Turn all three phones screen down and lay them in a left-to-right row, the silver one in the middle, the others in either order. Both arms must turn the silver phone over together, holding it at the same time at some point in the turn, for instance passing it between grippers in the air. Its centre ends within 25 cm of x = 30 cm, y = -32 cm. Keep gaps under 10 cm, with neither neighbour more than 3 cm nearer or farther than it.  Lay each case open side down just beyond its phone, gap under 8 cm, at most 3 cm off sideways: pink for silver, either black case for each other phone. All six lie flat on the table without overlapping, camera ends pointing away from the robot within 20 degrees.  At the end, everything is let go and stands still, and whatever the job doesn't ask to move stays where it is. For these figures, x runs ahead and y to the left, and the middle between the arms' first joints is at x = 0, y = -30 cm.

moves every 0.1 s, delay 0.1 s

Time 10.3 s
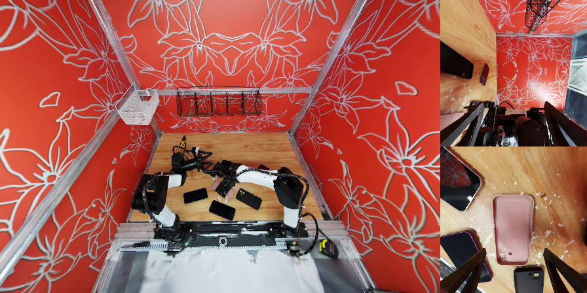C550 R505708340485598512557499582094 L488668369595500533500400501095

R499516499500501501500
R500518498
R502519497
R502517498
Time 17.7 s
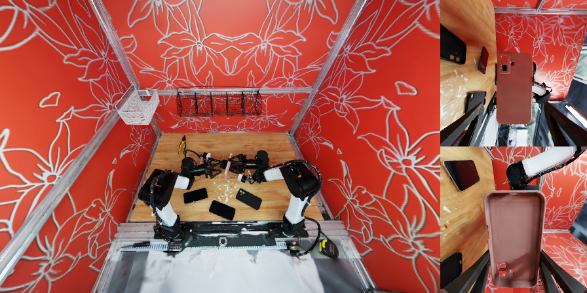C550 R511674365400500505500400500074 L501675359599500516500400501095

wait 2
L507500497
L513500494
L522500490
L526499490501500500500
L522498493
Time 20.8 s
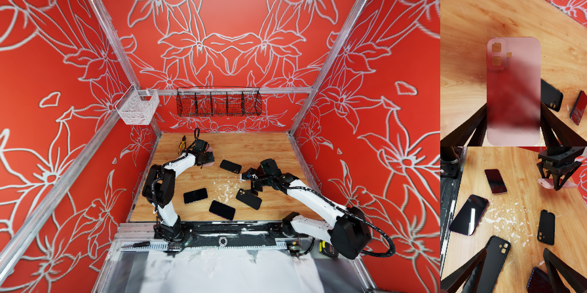C550 R535688336439576522519486597093 L476701389516588545597478507074

R546552460466541454500 L475533496492507525490
R539548473477531464500 L485515494497504513490
R531542484487521476500 L491504498500503507490
R523528493494513486500 L495501498500502505490
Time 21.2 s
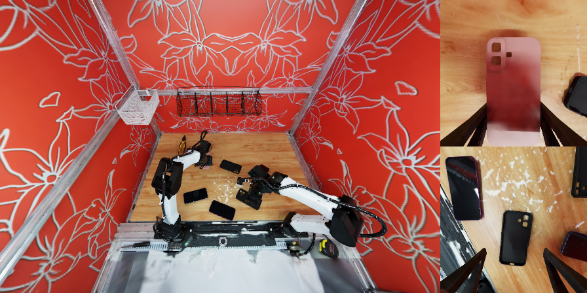C550 R542700327474596513545500589093 L471709388502593538600497503074

R517520494495507490500 L496500499500502504490
R511513495496503493500 L497500499500501503490
R508510496497502494500 L497500499
R508510495497501495500 L498500499
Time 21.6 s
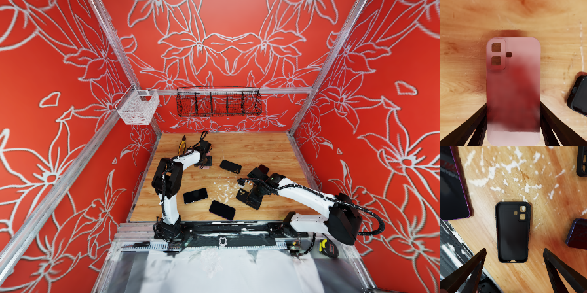C550 R544703327478597513550500587093 L470709388500592538600499502074

R508510495496500495500 L498500498
R507509495496500495500 L499500498
R506507495497499496500 L499500498
R504504495498499497500
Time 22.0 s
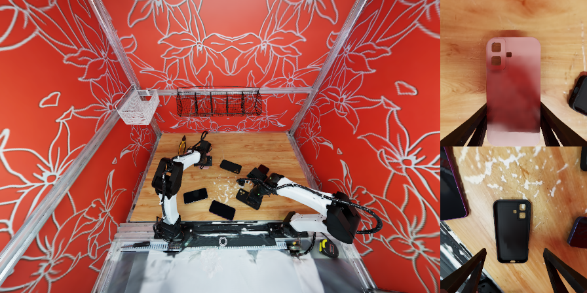C550 R545705326481597512551500586093 L470709388499592539600500502074

R504502496 L500500498
R502501497
R501500498
hold
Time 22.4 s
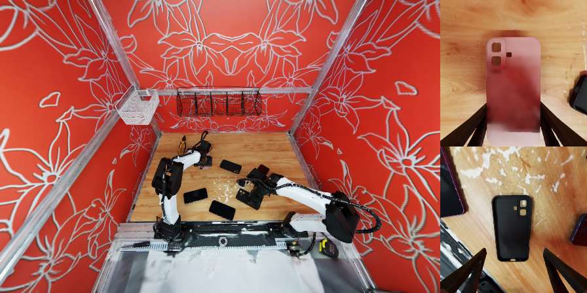C550 R546705325483598510551500586093 L470709388499593538600500502074

hold
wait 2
R498506501 L500505501
R496513501 L501510502
R496513501 L501510502
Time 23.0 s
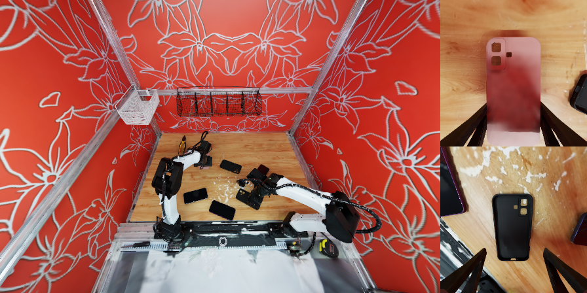C550 R547706325483598510551500586093 L470709387499593537600501502074

R496513503 L501512503
R495511505502500502500 L502512503
R495512505502500503500 L502513503
R495512504 L502512503
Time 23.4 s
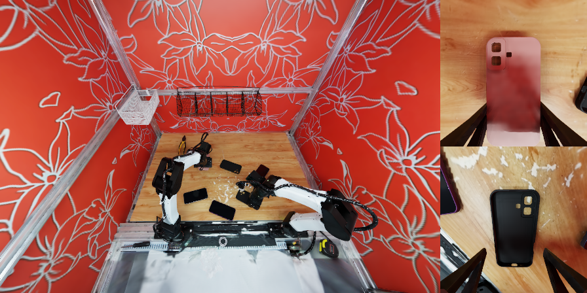C550 R547711324484598509550500587093 L470712387499593537600501502074

R495510504502500502500 L502511504
R495508504502500502500 L502510503
R495508503 L501510503
R496508502 L501511502
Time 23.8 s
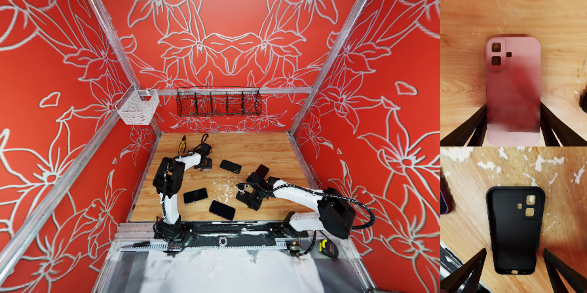C550 R547714324484598509550500587093 L470714386499593537600501501074

R496505503 L501508502
R496503503 L501506503
R496501504 L502504504
R497501503 L502504504
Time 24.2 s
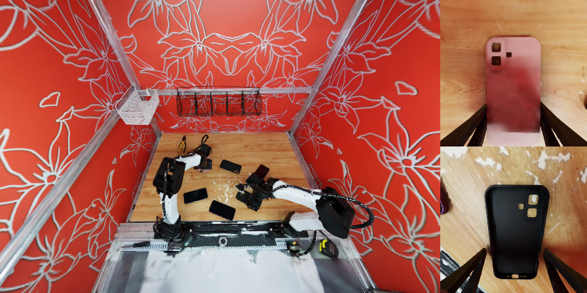C550 R546715324483598509549500587093 L469715386499593537600501501074

R497501503 L502504504
R498501502 L501504503
R498501502 L501503501
L500503500
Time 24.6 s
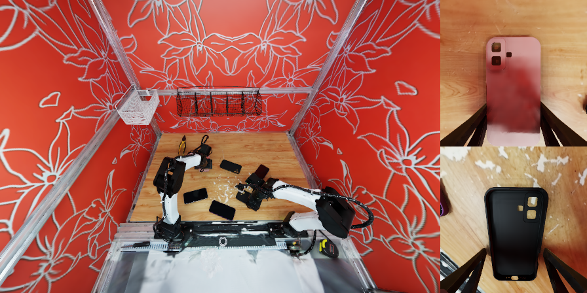C550 R546715324483598510549500587093 L470716387499592539600500501074

L499503499
L499503499
L499503499
L500503498
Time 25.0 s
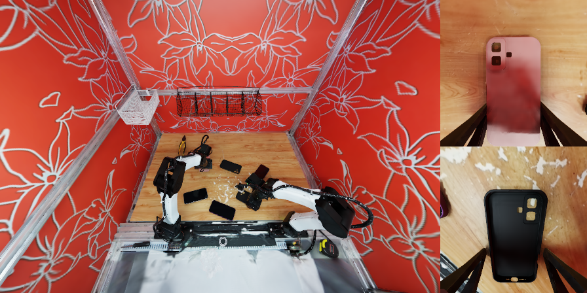C550 R546715325482598510549500587093 L470716387499592539600500501074

L500502498
L499502499
L500502498
L500502499
R500500500500500500471 L500502498500500500517
R500500500500500500471 L499502498500500500517
R500500500500500500483 L499493498500500500517
R500500500500500500491 L500500500500500500505
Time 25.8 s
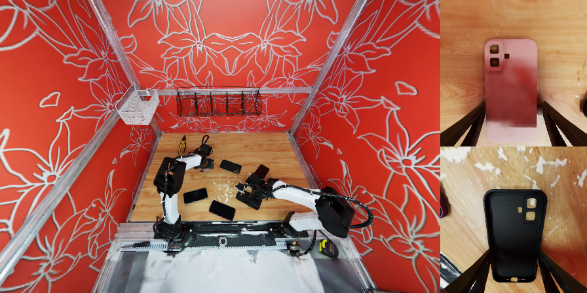C550 R546715325482598510550500587074 L471716388500592540600500501091

R500500500500500500491
R500500500500500500491
hold
R500491500 L502474496502496491500
R500482500 L505448492504493482500
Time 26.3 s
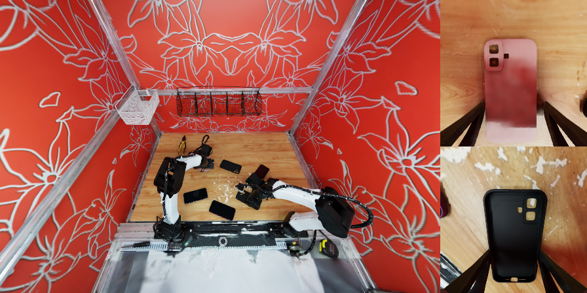C550 R546715325482598510550500587074 L471716388500592540600500501093

R496464503501506505490 L514438486508490466500
R491445508502512511490 L522430486513487453500
R482441518503525524490 L530436487515489444500
R477446522501534534490 L538442491514492439500
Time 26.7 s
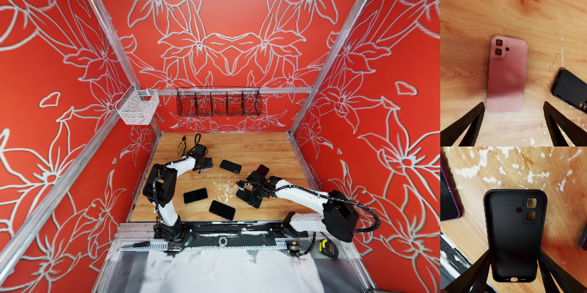C550 R544704327476596516557501582074 L473704380524586546593467513093

R474459523496539542490 L543442494513498436500
R467463526494540548490 L546435496513503435500
R461465529491537553490 L548425496513511435500
R457460534490535557490 L548417493514517436500
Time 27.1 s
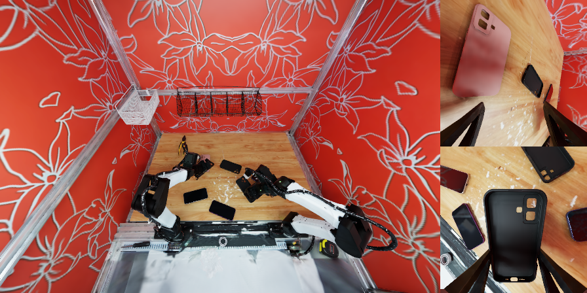C550 R539697333451583527580531551074 L482701374561561551560423520093

R454452539490530562490 L549413489513525441500
R452445541490526565490 L548417482511531446500
R450438543489519567490 L544427480511530459500
R450433544488513568490 L538435478512526470500
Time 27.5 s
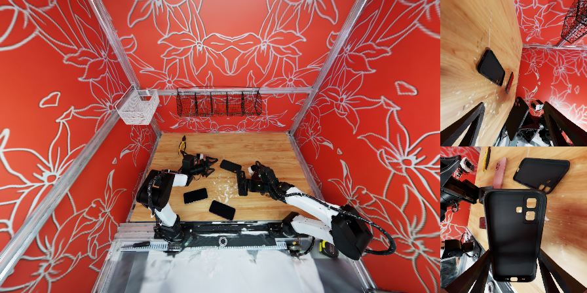C550 R528694342426557536565575515074 L495688373590520539515402514093

R451428542490506566490 L531445480513519482500
R453423540492501565490 L524454485513512489500
R456428531498498553490 L514464493511507493500
R460433523502497542490 L508470498510504495500
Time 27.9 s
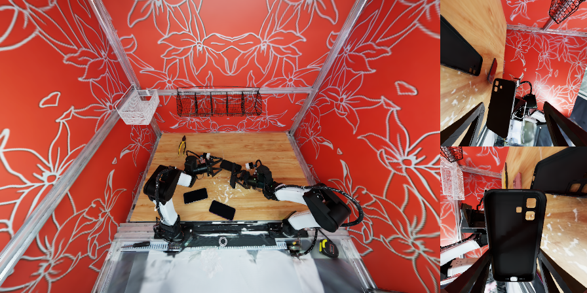C550 R517689353412528538527596492074 L503681368596507527504401511093

R471436515508497531490 L504472500510503496500
R482436507513497522490 L504474501510503496500
R491448504514498515490 L504474501510503496500
R494462502512498510490 L504474501510503496500
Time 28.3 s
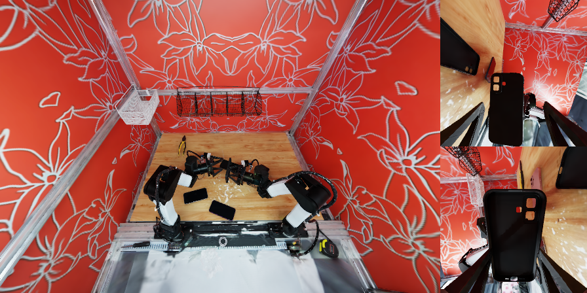C550 R511682356408511538507599489074 L503680368596505527503401510093

R495467501511498508490 L503477501509502497500
R495469501511498507490 L502483500507502498500
R496473501510498506490 L501489499504501499500
R497479500508499504490 L500492499503500499500
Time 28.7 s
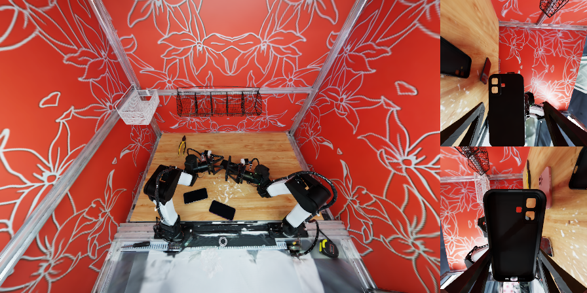C550 R510677357407505537503600495074 L504676368597502525501400504093

R499487499505499502490 L500494499
R500493499 L500497500
R500496500
hold
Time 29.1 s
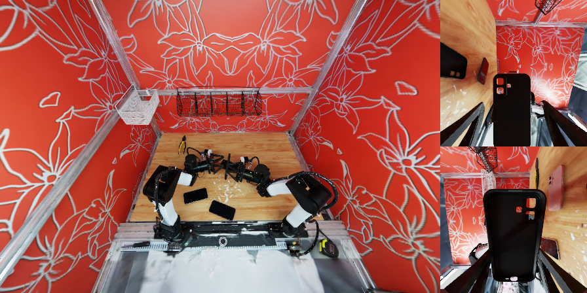C550 R510673357407501536500600498074 L504674368597500525500400502093

hold
R501502500
R501502500
R501502500
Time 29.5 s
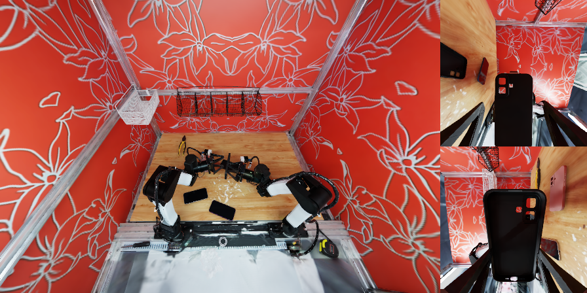C550 R509673357407501536501600500074 L504674368597500525500400502093

R501503500
R500503500
R500504500
R500504500
R500504500 L505501497
R500504500 L510501495500501501500
R500503500 L517501491
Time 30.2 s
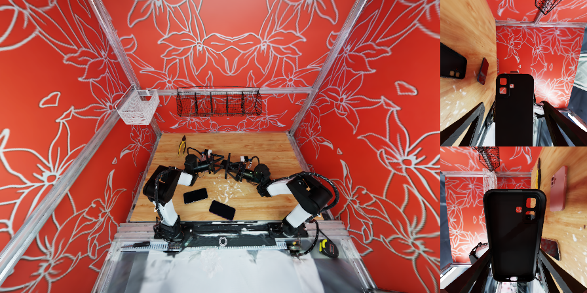C550 R509673357407501536501600500074 L506674367597500524500400502093

R500503500 L519500491
R500503500 L516500493501499501500
L512501496
L505502500
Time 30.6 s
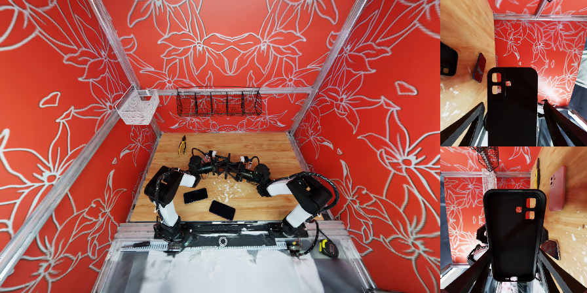C550 R509673357407501536501600499074 L512674364598500522500400501093

L502503501
L500503502500499502471
L500503501500499502471
L501503500500500502483
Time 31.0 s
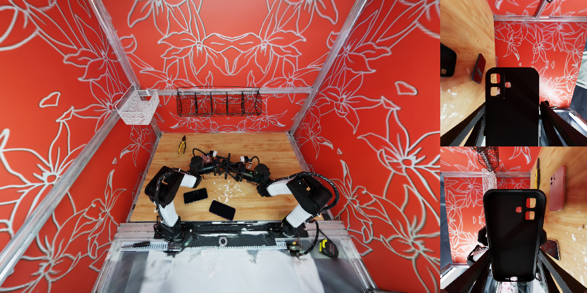C550 R509673357407501536501600500074 L513674364597500523500400501074

R500502500 L501502500501500501490
R501503500499500500521 L501502500501500501490
R501503500499500500521 L501502500501500501490
R501503500499500500516 L492502502
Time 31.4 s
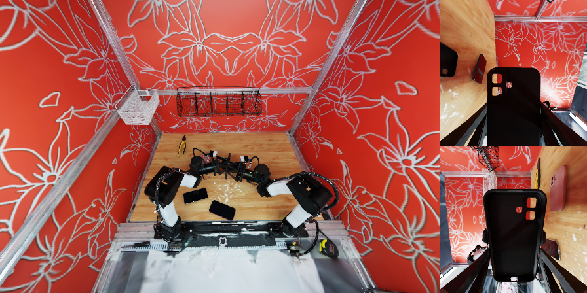C550 R509673357407501536501600500092 L513674364597501524501400501074

R501502500 L483500504501499501490
R501502500 L466505512503491507490
R501502500 L452511519505483513490
R508503498500500499500 L441521524506477524490
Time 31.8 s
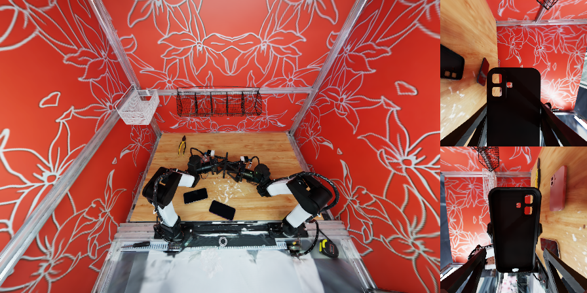C550 R509673357407501536501600500093 L505674367595505531506400497074

R516503496501500498500 L436531529506473532490
R504508490510497487500 L433542532503474541490
R490508485520494477500 L431548533500475547490
R472509481530488468500 L431547535497480552490
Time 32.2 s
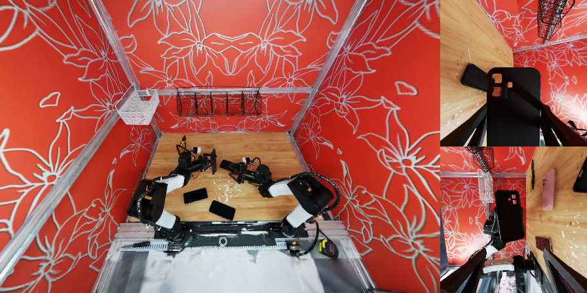C550 R511677354407508535510599503093 L485679377577529557539408494074

R461514481534484462500 L430544532495484555490
R459520485536482460500 L428543529491491556490
R462527486536480458500 L427547527486495557490
R464532486535477459500 L426555523479501557490
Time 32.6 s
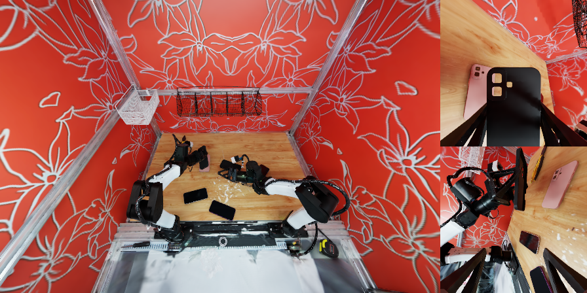C550 R496677347407528522535584541093 L466684390544561566580440502074

R466537486534474459500 L426556519474505556490
R468538484533470460500 L434557512473508549490
R471535483532466462500 L441557506474509542490
R472531483531462465500 L460554495479506528490
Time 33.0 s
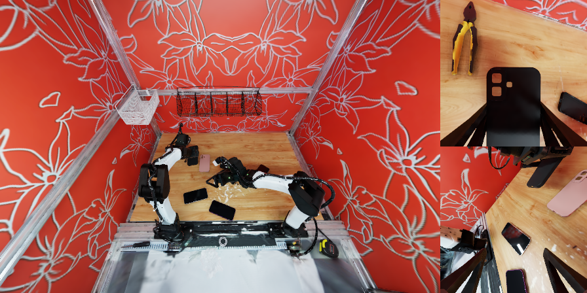C550 R482686343417555510542550576093 L448697399511586549599486503074

R474529482529459467500 L475548491485503516490
R476531480527456468500 L485531491491501508490
R478531478525454469500 L490519495495499503490
R482534478522453471500 L492516495496498501490
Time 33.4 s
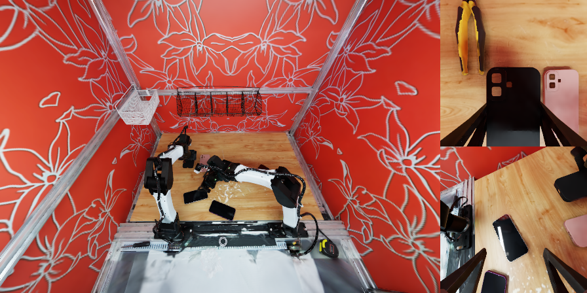C550 R468692340433574498514516598093 L443705398501591541600500498074

R487535478519453473500 L493516495496497501490
R501537482512466479500 L493516495496497500490
R513537485506479484500 L494516495496497500490
R520526489502489488500 L495516495496497500490
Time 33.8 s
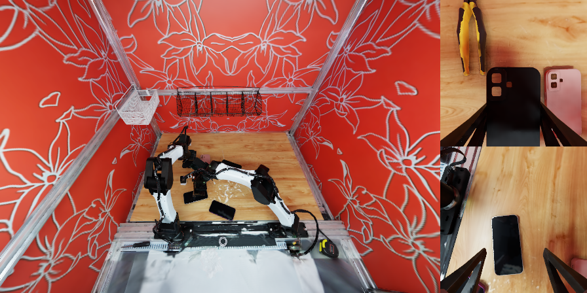C550 R461702336449585489479500598093 L443705398500592540600500498074

R515514493501495492500 L497513496497497500490
R511509496500497494500 L499507498
R510508496499499495500
R510508495498499495500 L500498502
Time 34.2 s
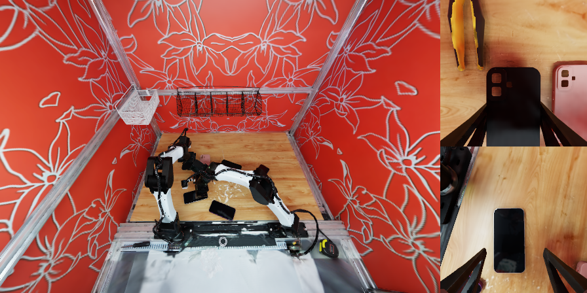C550 R462704335451587489474498597093 L442709397499593537600501500074

R510508495498500495500 L500498502
R509506496498500495500
R507505497499500496500
R504503498
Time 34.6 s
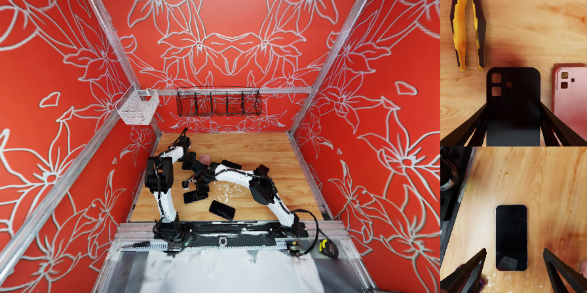C550 R464705334455588487474501597093 L442709397499593538600500501074

hold
hold
hold
hold
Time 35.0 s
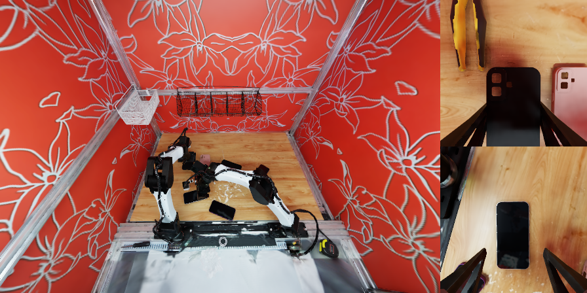C550 R465706334456589487474501597093 L442709397499593538600500501074

R497507499 L501504501
R496513499 L501509502
R496512499 L501508502
R496513499 L501513500
R495511500 L501514499
R494509501501500503500 L501514498
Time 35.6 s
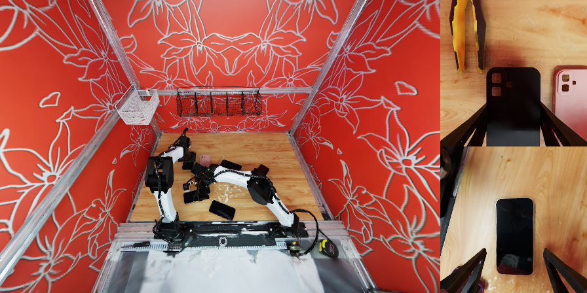C550 R465710333458590486474502596093 L442711398499592539600500501074

R494509501501500503500 L501513499
R494508501501500504500 L501512499
R495507500501500503500 L501512498
R495506499501500503500 L501512497
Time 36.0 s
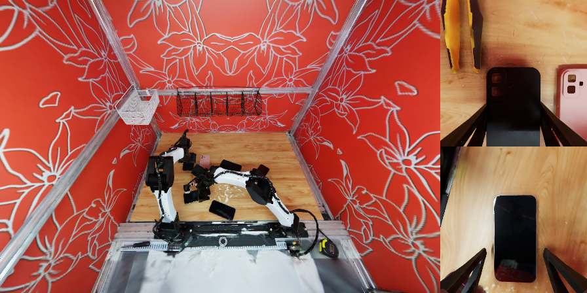C550 R466714333458590486474502596093 L442713398499592539600500501074

R495504500501500504500 L501512496
R495502500501500503500 L501509497
R495499501501501503500 L501507499
R497499500 L501505499
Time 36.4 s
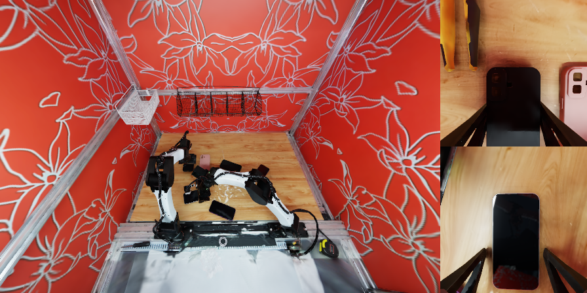C550 R465715333457589487473501596093 L442715397499592539600500501074

R497499500 L501505499
R498499500 L501505498
R498499499 L501505498
L500505498
